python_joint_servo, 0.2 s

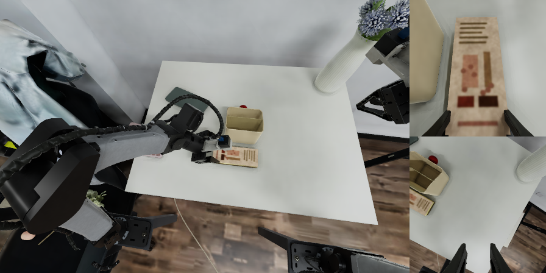R joints -1 90 104 -80 -10 -30, 342 -288 285, 39 16 -91, 50 -86 7, 29. L joints -31 109 54 -10 37 50, 279 24 25, -2 -70 -72, -100 1 1, 57. Camera 97 12 614, 38 10 -92, 12 -99 -6
right.servo_j([-0.017, 1.578, 1.812, -1.399, -0.168, -0.524])
right.gripper.move(0.029)
left.servo_j([-0.540, 1.904, 0.951, -0.171, 0.651, 0.881])
left.gripper.move(0.057)

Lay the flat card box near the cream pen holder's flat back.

right.gripper.move(0.030)
left.servo_j([-0.540, 1.905, 0.952, -0.171, 0.653, 0.882])
left.gripper.move(0.053)
